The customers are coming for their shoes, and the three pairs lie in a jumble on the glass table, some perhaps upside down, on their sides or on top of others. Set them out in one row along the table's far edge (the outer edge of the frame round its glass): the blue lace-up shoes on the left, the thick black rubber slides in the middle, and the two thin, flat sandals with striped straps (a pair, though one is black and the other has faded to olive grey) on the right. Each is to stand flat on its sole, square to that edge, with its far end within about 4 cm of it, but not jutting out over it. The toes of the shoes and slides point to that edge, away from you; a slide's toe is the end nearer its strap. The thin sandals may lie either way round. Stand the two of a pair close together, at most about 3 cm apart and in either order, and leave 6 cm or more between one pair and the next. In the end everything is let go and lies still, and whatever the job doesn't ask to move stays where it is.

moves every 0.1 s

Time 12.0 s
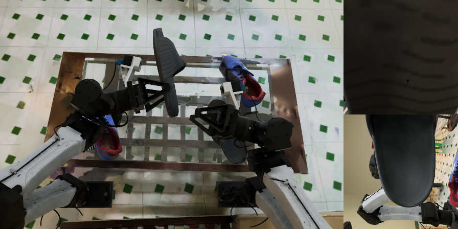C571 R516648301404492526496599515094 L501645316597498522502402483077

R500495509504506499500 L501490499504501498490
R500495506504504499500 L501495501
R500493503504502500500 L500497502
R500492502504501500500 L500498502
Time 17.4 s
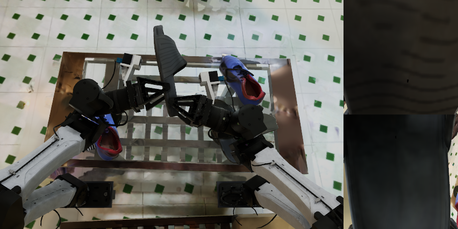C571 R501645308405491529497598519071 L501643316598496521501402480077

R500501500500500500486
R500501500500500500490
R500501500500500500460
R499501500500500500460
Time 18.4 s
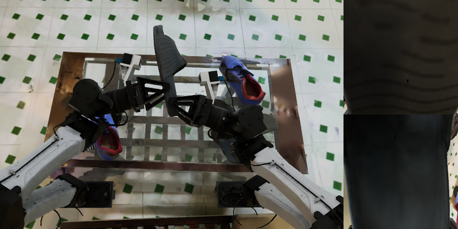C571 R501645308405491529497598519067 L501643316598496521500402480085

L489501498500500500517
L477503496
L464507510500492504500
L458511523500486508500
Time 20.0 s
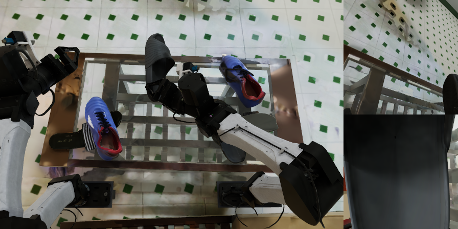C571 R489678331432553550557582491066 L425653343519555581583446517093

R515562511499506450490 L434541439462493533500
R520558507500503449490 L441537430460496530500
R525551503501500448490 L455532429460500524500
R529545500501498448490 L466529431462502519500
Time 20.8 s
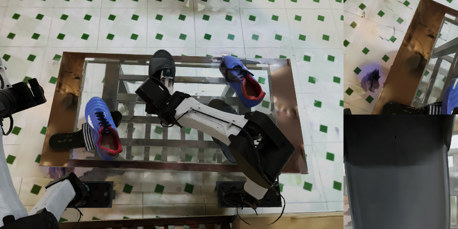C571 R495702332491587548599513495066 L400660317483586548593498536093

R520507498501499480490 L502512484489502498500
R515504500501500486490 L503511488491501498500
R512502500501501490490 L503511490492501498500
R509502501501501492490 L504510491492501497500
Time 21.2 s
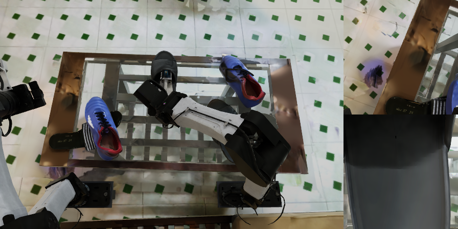C571 R498703331498587549600504497066 L400661316483588545594500535093

R507502501500501494490 L503509492493500497500
R506502500500501494490 L503506495495500498500
R506502500500501495490 L502502497
R505502499500501496490
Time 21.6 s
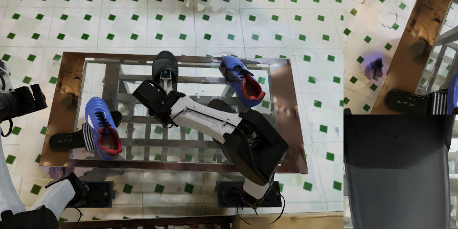C571 R499704331502587549600499496066 L400663314485590540594500535093

R503501499
R501500500
hold
hold
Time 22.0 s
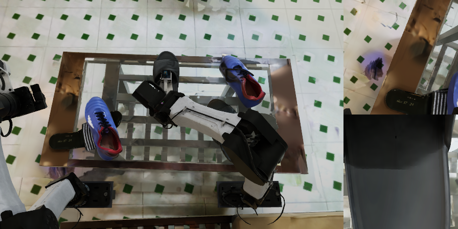C571 R499704331504587549600497496066 L400663314485590540594500535093

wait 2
R499508501501500501490
R498516502502500502490
R498521502
R500523500
R500521500
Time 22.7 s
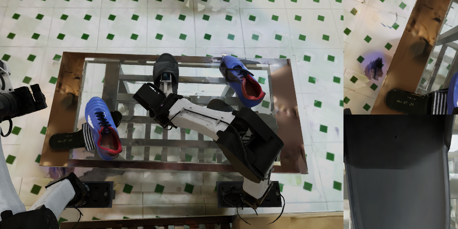C571 R499709332504587549600498496066 L400663314485590540594500535093

R499518501
R500512500
R501509500
R501506499
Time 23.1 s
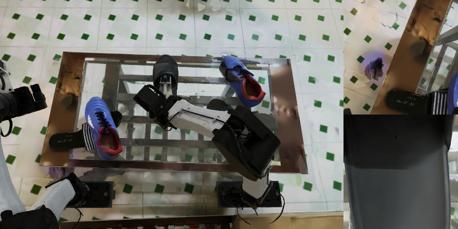C571 R499711332503587550600499496066 L400663314485590540594500535093

R501505499
R502505498
R503505498
R503505498500500500529
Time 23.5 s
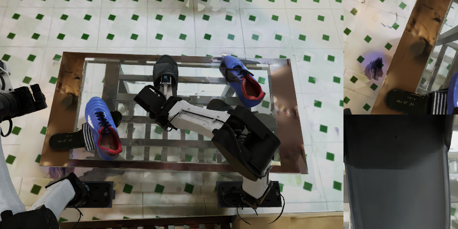C571 R499712332503586550600499496067 L400663314485590540594500535093

R501503499500500500529
R500501500500500500526
R500501498
R501502496
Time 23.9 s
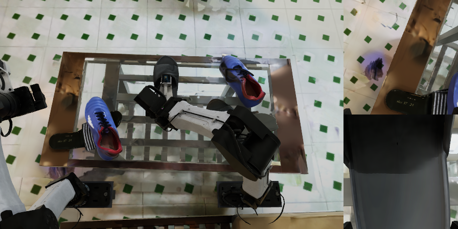C571 R499712333503585552600499496093 L400663314485590540594500535093

R501502496
R501502497
R502502497
R501502497
R501502497
R500501498
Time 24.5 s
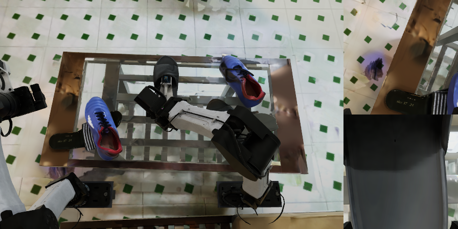C571 R499712332503586551600498496094 L400663314485590540594500535093

hold
hold
hold
hold
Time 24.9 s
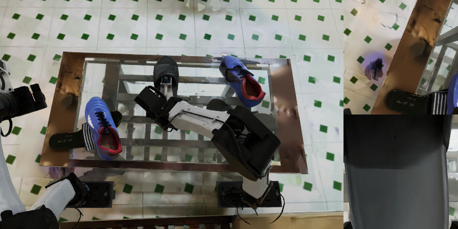C571 R499712332503586550600499496094 L400663314485590540594500535093

hold
R499491496 L500488500
R499482491 L500476500
R498469484 L518471503494499496500
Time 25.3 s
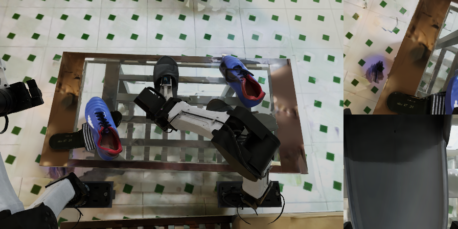C571 R499712330504587549600497497094 L399657316484589543594501535093

R498456480 L538475504487498492500
R505442489500496499500 L562502499477497490500
R514436499498492494500 L571526490470493492500
R530449507491482486500 L572544476467489499500
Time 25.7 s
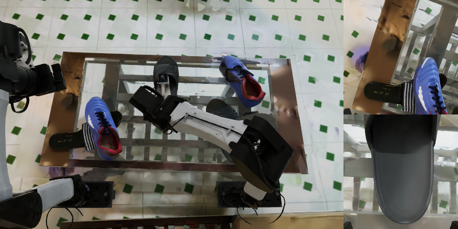C571 R498698326503588548600495503094 L421655321492596528596500529093

R543465509485472479500 L566546471469486507500
R555479506480464475500 L558545466476486517500
R555483501476458476500 L552547460480486523500
R551482495475454481500 L543548454487488530500
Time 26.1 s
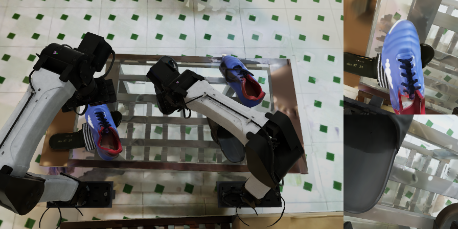C571 R514692331511594532592478533094 L447669314479598507594518528093

R548480493474452485500 L536546452495490533500
R547483488474451490500 L522540453503492533500
R545484485473450495500 L512533457508494532500
R543486482474450500500 L500522467511495526500
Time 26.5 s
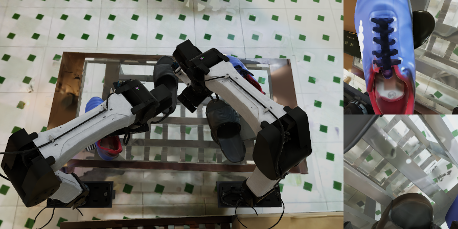C571 R529688331511599511568484572094 L462683300454589509587542527093

R540486480474449505500 L494515476512496522500
R535487478476450510500 L486506486509496515500
R532487476478450514500 L483500493505496512500
R529488475480451519500 L481497497502497510500
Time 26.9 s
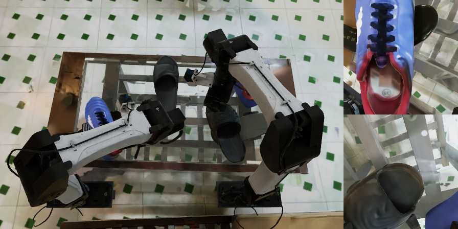C571 R543686327503600492531507595094 L464686296448584516583545533093

R527488474482452522500 L481497496500499510500
R521487475486456524500 L482497495498500509500
R516488476489459526500 L482498495497500509500
R509489478491466523500 L484497495497500508500
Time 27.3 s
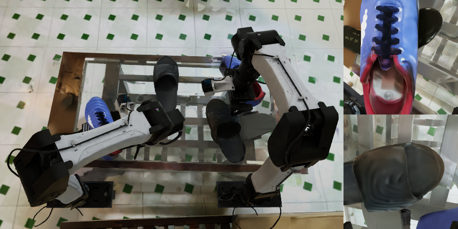C571 R552684323489597479491520598094 L462686296445582517581547534093

R505489480493473520500 L487497495497500507500
R500491484495482514500 L491497496498500505500
R497493487495489510500 L494499497498500503500
R496494489496494507500 L497500499
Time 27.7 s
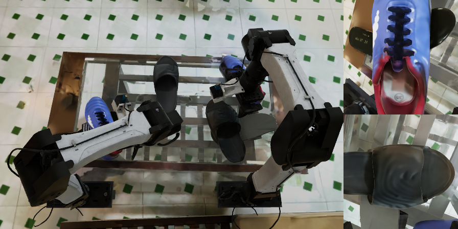C571 R554683321483595475472519594094 L459686295441579516579552534093

R497495490495497505500
R497495491495499504500
R497495491495500503500
R498496492496501503500
